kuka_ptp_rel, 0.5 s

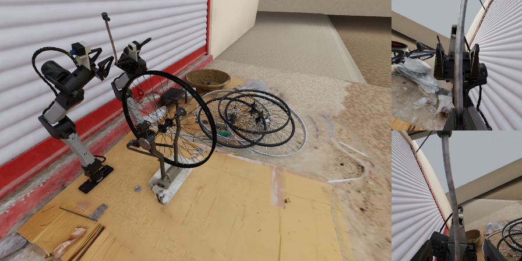R joints 9 74 110 19 -58 78, 180 -38 695, 17 89 43, 91 3 -41, 56. L joints -7 62 94 14 66 -72, 148 35 633, 17 -94 29, -90 -2 44, 9. Camera 837 -520 887, -37 70 -61, 88 47 0

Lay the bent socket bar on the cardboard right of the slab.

R: PTP_REL {A1 0.20, A2 -0.28, A3 0.14, A4 -0.97, A5 0.31, A6 -0.23}
R: GRIP(54.9)
L: PTP_REL {A1 -0.23, A2 -0.10, A3 -0.24, A4 0.26, A5 -0.34, A6 -0.18}
L: GRIP(0.0)
